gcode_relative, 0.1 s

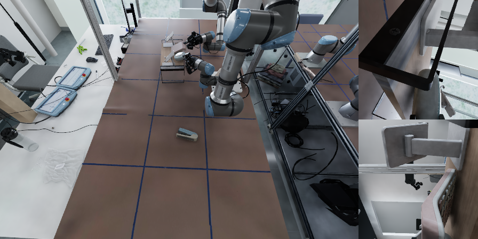R 371 -249 204, 83 56 0, 0 0 -100, 30. L 369 -84 189, 61 -76 -20, 34 2 94, 31. Camera 371 1116 1007, 2 -56 -83, -100 -4 0

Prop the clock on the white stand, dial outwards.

T1 G91 G1 X0.0 Y0.0 Z0.0 A0.0 B0.0 C0.0 S0.8
T2 G91 G1 X0.0 Y0.0 Z0.0 A0.0 B0.0 C0.0 S0.5
